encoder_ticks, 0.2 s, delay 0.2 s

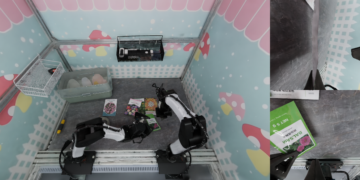R joints 12 89 69 -80 -2 11, 222 -254 125, -17 -1 -98, -1 -100 1, 0. L joints -74 117 57 31 -6 -92, 173 -191 63, 36 -80 -48, 19 -44 88, 2. Camera -119 -58 889, 62 -1 -78, -1 -100 0
2182,3063,2838,1141,2028,2177,0,1210,3374,2699,2396,1976,998,2

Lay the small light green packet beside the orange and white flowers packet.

2124,2933,2859,1112,2022,2164,0,1324,3384,2797,2313,2097,1086,0
